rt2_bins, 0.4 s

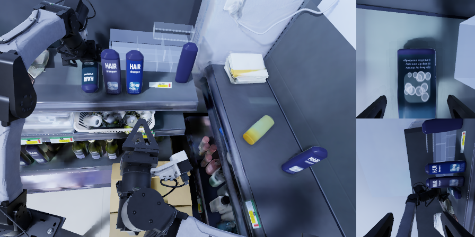R 220 55 295, 97 24 6, 3 10 -99, 66. L 529 350 132, 37 -1 -93, 38 -91 16, 86. Camera -1 2 698, 58 -4 -82, 21 -96 20

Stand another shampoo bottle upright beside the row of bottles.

0 128 128 128 128 128 128 73 131 127 121 128 128 128 16
